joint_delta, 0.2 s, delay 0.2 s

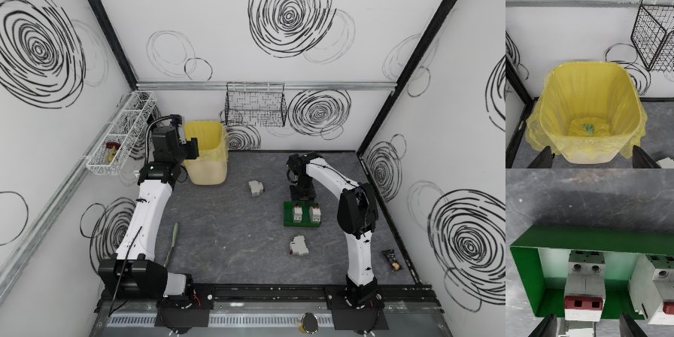R joints 23 123 106 -83 -4 23, 339 -144 89, -18 -1 -98, 0 -100 1, 46. L joints 0 80 86 -28 -1 0, 435 301 375, 93 -1 -37, -1 -100 0, 59. Camera -130 64 888, 65 0 -76, 0 -100 0

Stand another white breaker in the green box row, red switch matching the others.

R553431428502544324548 L500500500500500500499
